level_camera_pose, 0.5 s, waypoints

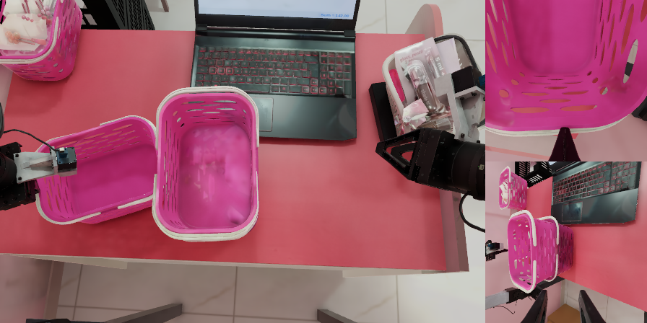R 185 544 169, -60 69 40, 76 65 1, 33. L -398 703 154, 2 100 -5, 30 -5 -95, 0. Camera 845, -3 96 28, 100 4 0
R546636292440569540576565501033 L401676288502600495530495405000

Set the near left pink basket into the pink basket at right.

R546636292440569540576565500034 L401666296515599503529498404040
